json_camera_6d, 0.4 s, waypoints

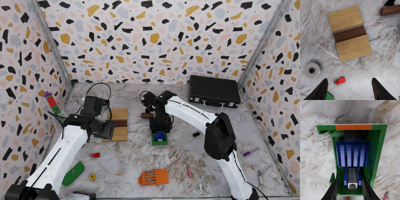R 45 160 883, -4 65 76, 100 -2 7, 39. L -205 132 790, 3 20 98, 98 18 -7, 73. Camera 848, 3 -66 -75
{"right": {"position": [0.045, 0.160, 0.883], "rotation": [-0.062, -0.760, 0.647, 0.997, -0.023, 0.069], "gripper": 0.039}, "left": {"position": [-0.205, 0.132, 0.790], "rotation": [0.189, -0.963, 0.192, 0.981, 0.178, -0.071], "gripper": 0.073}}

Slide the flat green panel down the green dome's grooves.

{"right": {"position": [0.051, 0.153, 0.867], "rotation": [-0.068, -0.743, 0.666, 0.997, -0.036, 0.061], "gripper": 0.039}, "left": {"position": [-0.291, 0.215, 0.801], "rotation": [0.452, -0.766, 0.457, 0.890, 0.423, -0.170], "gripper": 0.073}}
